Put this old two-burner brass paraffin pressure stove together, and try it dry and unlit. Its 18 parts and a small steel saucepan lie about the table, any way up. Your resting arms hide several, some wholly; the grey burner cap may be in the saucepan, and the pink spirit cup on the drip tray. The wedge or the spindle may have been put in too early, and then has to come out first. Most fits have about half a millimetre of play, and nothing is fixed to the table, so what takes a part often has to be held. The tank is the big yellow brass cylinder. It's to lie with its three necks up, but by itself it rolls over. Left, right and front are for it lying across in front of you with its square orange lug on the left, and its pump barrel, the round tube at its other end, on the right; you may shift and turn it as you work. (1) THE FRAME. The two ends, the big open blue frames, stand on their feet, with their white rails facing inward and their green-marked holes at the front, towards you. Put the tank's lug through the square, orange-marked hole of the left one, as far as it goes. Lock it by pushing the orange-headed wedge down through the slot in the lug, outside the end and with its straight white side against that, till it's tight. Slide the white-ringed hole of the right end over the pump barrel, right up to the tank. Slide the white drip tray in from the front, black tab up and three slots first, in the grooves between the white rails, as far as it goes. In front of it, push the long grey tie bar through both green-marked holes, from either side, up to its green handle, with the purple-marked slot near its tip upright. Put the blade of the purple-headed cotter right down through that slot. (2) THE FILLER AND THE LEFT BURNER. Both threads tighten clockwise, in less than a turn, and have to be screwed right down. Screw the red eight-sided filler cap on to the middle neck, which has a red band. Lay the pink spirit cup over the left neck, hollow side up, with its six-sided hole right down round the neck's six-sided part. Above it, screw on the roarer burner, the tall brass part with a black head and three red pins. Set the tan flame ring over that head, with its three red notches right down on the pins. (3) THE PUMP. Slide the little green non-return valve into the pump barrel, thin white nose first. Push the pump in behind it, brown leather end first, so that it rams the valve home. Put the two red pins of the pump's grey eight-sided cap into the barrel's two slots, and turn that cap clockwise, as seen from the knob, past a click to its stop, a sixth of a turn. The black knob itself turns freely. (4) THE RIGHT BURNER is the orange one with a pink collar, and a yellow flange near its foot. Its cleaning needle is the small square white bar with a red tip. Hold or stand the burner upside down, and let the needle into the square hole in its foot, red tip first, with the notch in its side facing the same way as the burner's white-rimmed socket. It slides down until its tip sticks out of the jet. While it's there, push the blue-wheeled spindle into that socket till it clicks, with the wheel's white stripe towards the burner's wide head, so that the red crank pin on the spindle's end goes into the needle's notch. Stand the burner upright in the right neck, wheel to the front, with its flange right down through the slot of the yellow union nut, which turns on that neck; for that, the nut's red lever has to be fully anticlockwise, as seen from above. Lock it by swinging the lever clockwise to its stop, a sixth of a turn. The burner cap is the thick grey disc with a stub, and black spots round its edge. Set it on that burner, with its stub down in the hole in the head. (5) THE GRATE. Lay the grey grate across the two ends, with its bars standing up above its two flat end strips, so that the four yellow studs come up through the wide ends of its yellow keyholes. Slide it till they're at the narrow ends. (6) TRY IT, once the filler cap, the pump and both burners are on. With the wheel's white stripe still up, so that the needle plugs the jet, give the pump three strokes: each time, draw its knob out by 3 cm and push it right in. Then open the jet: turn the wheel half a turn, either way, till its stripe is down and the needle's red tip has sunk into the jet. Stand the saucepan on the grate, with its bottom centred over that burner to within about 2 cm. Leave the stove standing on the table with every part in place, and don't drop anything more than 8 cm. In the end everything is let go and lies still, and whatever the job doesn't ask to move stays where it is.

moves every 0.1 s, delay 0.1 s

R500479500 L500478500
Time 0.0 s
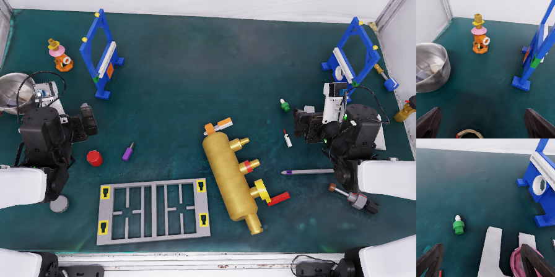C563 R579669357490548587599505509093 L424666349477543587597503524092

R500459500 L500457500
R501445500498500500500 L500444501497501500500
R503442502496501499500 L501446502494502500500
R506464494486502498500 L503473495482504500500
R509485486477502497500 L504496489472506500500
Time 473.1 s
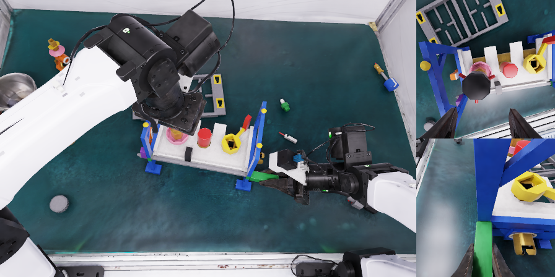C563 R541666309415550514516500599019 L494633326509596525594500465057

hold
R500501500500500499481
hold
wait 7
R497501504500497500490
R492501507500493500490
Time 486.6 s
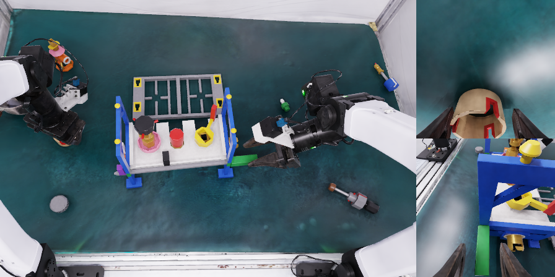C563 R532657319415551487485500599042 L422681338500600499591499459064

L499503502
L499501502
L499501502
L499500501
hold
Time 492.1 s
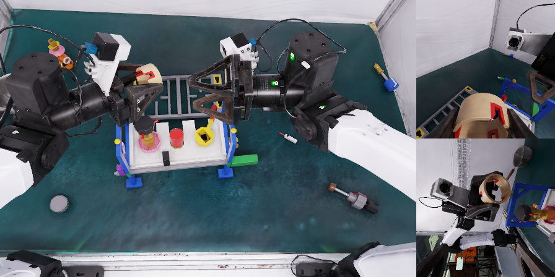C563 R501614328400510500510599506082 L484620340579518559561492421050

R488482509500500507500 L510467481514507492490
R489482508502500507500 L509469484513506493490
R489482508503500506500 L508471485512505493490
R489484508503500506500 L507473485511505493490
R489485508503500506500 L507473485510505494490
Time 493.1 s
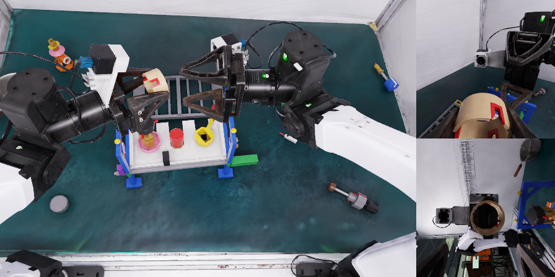C563 R497612330400504498504600494082 L488614334585506553553497415050

R494487506507501504500 L502480493506502496490
R495489505506501503500 L502480494506501496490
R497493504504501502500 L502482494506501497490
R498497502 L501487496504500498490
R499500502 L500494499
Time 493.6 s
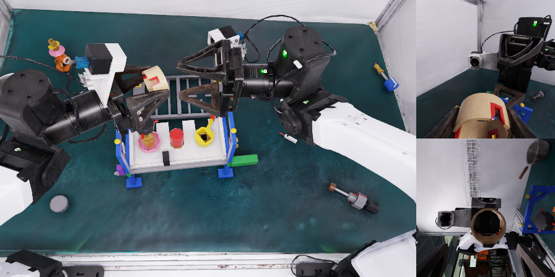C563 R496609331400501497501600499082 L488610332586501552552499414050

R500501502
R500502501
hold
hold
R491502500
R484502500
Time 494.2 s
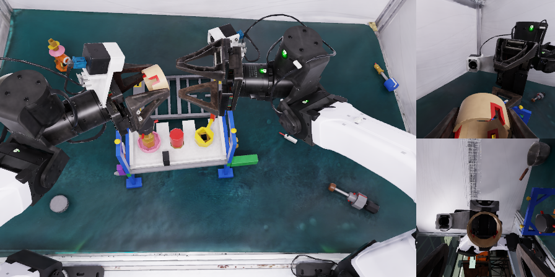C563 R496609331400501498501600500082 L488609332586500551551500414050

R482502500
R484501500
R488500501
R489500502499501499500
R490500501
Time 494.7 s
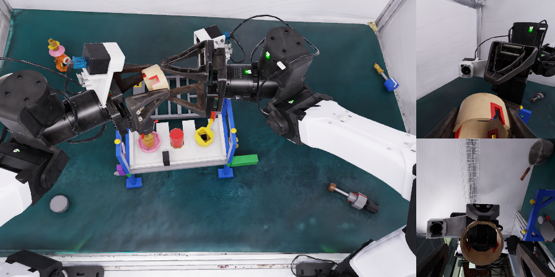C563 R489609331400501498501600500082 L488609332586500551551500414050

R490501501
R491503501
R492504501
R494504501
R495503501
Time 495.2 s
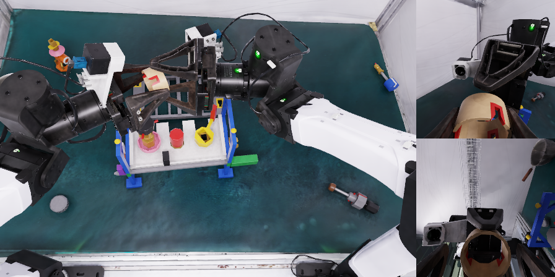C563 R485609331400501498501600500082 L488610332586500552552499414050

R496503501499500499480
R498502500499500499480
R499503500499500499489
R500502500
R500502500
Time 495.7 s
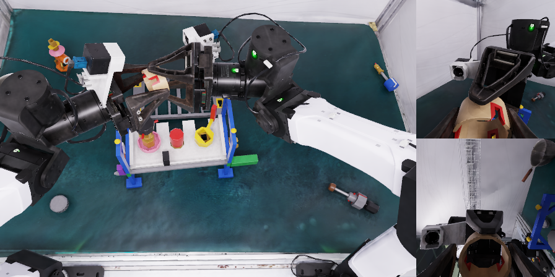C563 R484609331400501498501600500063 L488610332586500552552499414050

R500502499
R500502500499500499495
R500502499499500499495
hold
hold
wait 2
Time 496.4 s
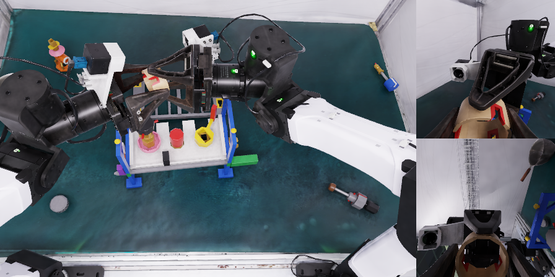C563 R484610331400502498502600499059 L488610332586500552552499414050

R500499500500500500460
R500499500500500500460
R500499500500500500460
R500499500500500500460
R500499500500500500460
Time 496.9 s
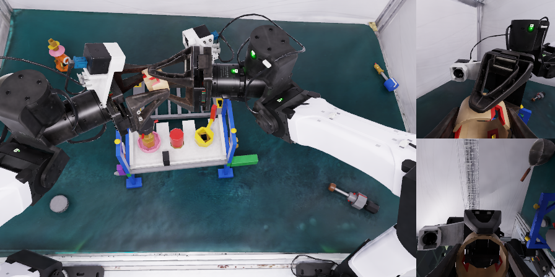C563 R484610331400502498502600499051 L488610332586500552552499414050

hold
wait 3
L500499500501501500514
L500499500501501500511
L500499499501501500510
hold
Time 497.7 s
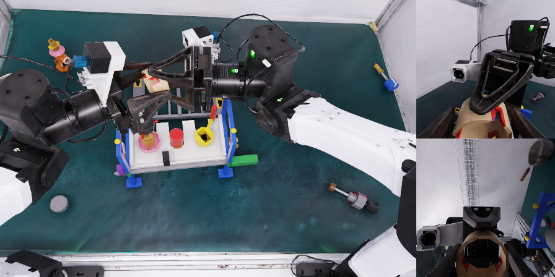C563 R484610331400502498502600499051 L488610332586500552552499414061

R500498499
R500498499
R500498499 L492500494
R500498500 L485501489
R500498500 L481502486
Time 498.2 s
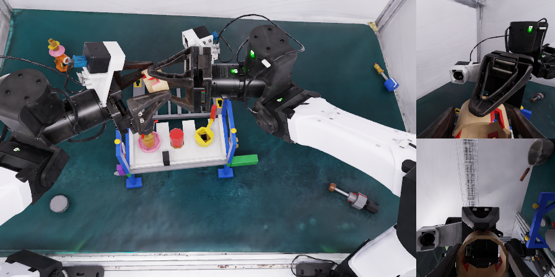C563 R484610331400502498502600498051 L488609332586499551551500414061

L485506488
R500498500 L489511489496501501500
R501498500 L491514491495501501500
L489515491494501501500
L490513492495501501500
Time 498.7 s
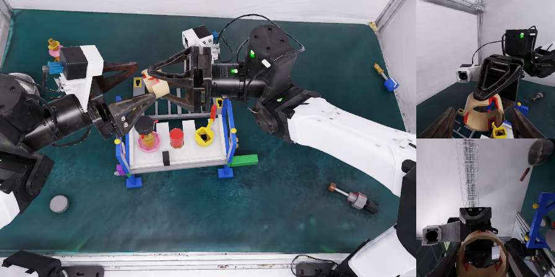C563 R484610331400502498502600499051 L482606328586497552552503414061

L491513492495501501500
L491514492495501501500
L491514492495501501500
L493513493495501501500
L496513495495501501500
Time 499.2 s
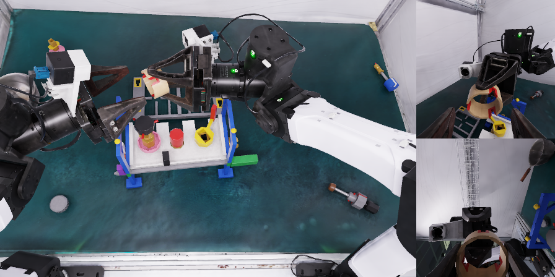C563 R484610331400502498502600499051 L479606326586497552552503414061

L498513496494500501500
L498513498494500501500
L498513498495500501500
L498512498495500501500
L498510498496500500500
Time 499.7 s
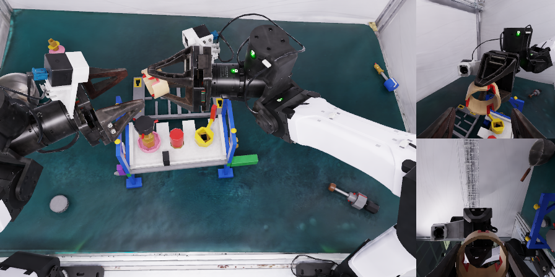C563 R484610331400502498502600499051 L478607326586498551551502414061

L499507499
L500503500
hold
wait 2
L494502511495494501500
L488505521489489502500
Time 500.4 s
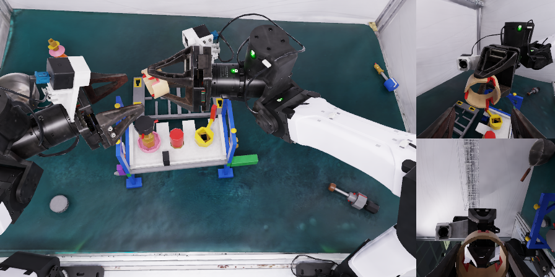C563 R484610331400502498502600499051 L478610325586500551551499414061

L481508529484484503500
L477508533482481504500
R499502494505504495490 L475513531481479506500
R498504490511507490490 L473517528479479506500
R497508487515509485490 L471520524479479507500
